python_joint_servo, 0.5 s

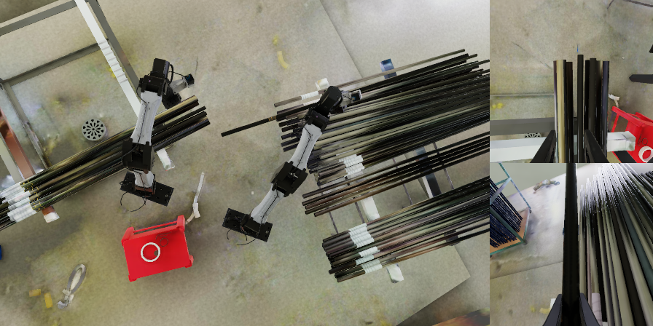R joints -8 132 122 -17 28 32, 631 -401 225, 71 -57 -41, -70 -65 -29, 16. L joints 10 104 96 -74 20 48, 375 234 173, 20 -31 -93, -66 -74 11, 29. Camera 5 24 1647, 15 -9 -98, 34 -93 14
right.servo_j([-0.144, 2.309, 2.129, -0.294, 0.488, 0.558])
right.gripper.move(0.016)
left.servo_j([0.172, 1.815, 1.683, -1.288, 0.352, 0.843])
left.gripper.move(0.029)

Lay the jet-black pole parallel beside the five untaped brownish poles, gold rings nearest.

right.servo_j([-0.262, 2.114, 2.048, -0.500, 0.410, 0.528])
right.gripper.move(0.002)
left.servo_j([0.169, 1.822, 1.701, -1.295, 0.354, 0.843])
left.gripper.move(0.030)
